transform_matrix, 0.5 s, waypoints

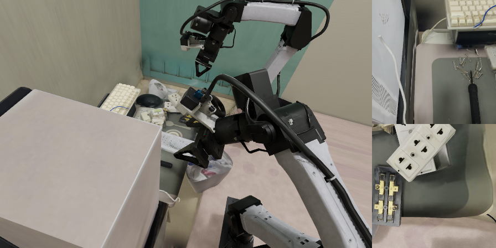R 252 -223 221, 34 1 -94, 0 -100 -1, 80. L 189 217 316, 84 -2 -54, -2 -100 1, 92. Camera 99 542 722, 18 -66 -73, -96 -28 1
right matrix: 0.942 0.003 0.336 0.252 0.001 -1.000 0.007 -0.223 0.336 -0.006 -0.942 0.221; gripper: 0.080
left matrix: 0.540 -0.017 0.841 0.189 0.000 -1.000 -0.021 0.217 0.841 0.012 -0.540 0.316; gripper: 0.092

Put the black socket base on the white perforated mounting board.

right matrix: 0.969 -0.091 0.232 0.243 -0.087 -0.996 -0.025 -0.139 0.233 0.004 -0.972 0.113; gripper: 0.079
